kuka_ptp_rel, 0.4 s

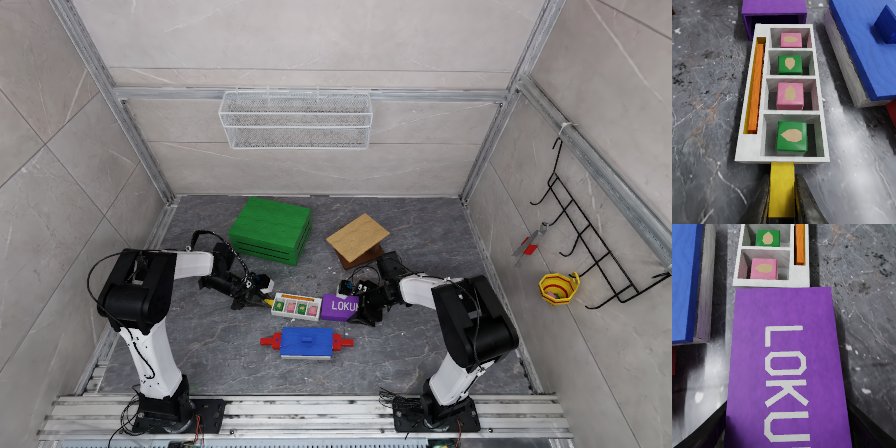R joints 18 96 42 -16 -36 -60, 269 -117 20, 8 65 -76, 99 -11 1, 70. L joints -7 112 58 -38 50 92, 291 137 17, -12 -76 -64, -99 15 0, 15. Camera -138 -54 877, 65 -1 -76, -1 -100 1

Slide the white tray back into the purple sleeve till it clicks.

R: GRIP(60.1)
L: PTP_REL {A1 -2.64, A2 -9.15, A3 -4.06, A4 1.71, A5 -6.55, A6 -10.58}
L: GRIP(0.0)
